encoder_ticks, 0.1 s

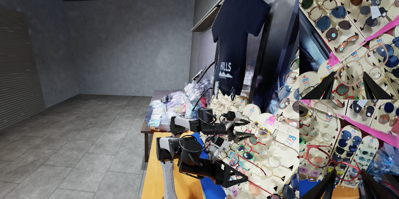R joints -73 58 88 -47 -69 -43, 211 -369 473, 99 -4 -10, 0 -90 44, 60. L joints -64 109 125 1 -51 41, 332 -163 541, 96 -21 19, -10 -88 -47, 64. Camera -38 -795 860, -12 95 -30, 99 12 0
1220,2711,3053,1512,1261,1559,60,1315,3283,3469,2059,1465,2519,64

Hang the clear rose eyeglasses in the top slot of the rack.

1220,2711,3053,1512,1261,1559,54,1324,3291,3475,2043,1477,2500,59
